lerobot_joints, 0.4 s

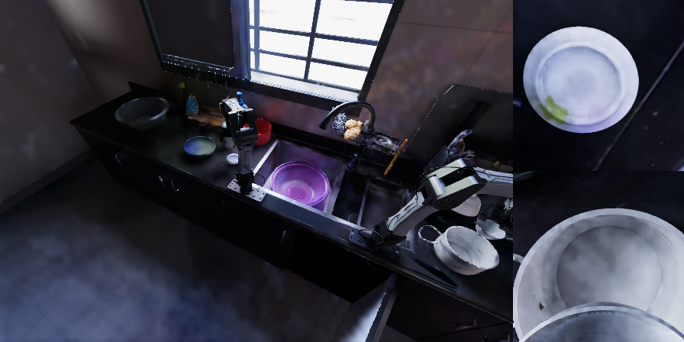R joints -73 95 94 -81 -11 -55, 124 -608 396, 22 -6 -97, -30 -96 -1, 78. L joints 46 80 65 -74 1 17, 164 476 330, 3 1 -100, 48 -87 1, 92. Camera -573 -56 1068, 61 33 -73, 47 -88 -1
{"right_j1.pos": -73.3, "right_j2.pos": 95.4, "right_j3.pos": 93.7, "right_j4.pos": -81.0, "right_j5.pos": -11.3, "right_j6.pos": -55.4, "right_grip.pos": 84, "left_j1.pos": 46.3, "left_j2.pos": 80.3, "left_j3.pos": 65.3, "left_j4.pos": -73.6, "left_j5.pos": 0.9, "left_j6.pos": 17.1, "left_grip.pos": 99}

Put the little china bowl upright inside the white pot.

{"right_j1.pos": -73.9, "right_j2.pos": 97.0, "right_j3.pos": 91.9, "right_j4.pos": -78.8, "right_j5.pos": -10.6, "right_j6.pos": -53.3, "right_grip.pos": 76, "left_j1.pos": 46.8, "left_j2.pos": 81.3, "left_j3.pos": 62.6, "left_j4.pos": -72.1, "left_j5.pos": 0.2, "left_j6.pos": 16.9, "left_grip.pos": 100}
